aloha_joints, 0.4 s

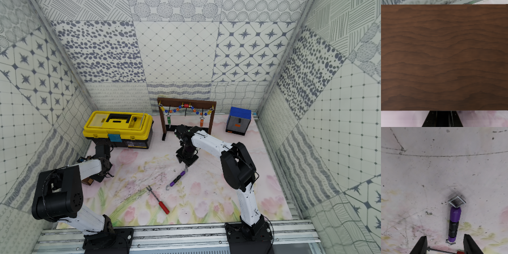R joints 36 121 97 -63 -13 80, 315 -24 74, -9 22 -97, -69 -72 -10, 39. L joints 9 94 42 -18 -31 -55, 296 438 29, 20 54 -82, 94 -35 0, 13. Camera -97 -28 876, 64 -4 -77, -4 -100 2
[0.164, 1.633, 0.735, -0.315, -0.542, -0.962, 0.15, 0.628, 2.110, 1.697, -1.096, -0.224, 1.388, 0.45]

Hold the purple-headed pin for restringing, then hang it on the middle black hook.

[0.164, 1.633, 0.735, -0.315, -0.542, -0.962, 0.06, 0.614, 2.157, 1.699, -1.150, -0.310, 1.390, 0.45]
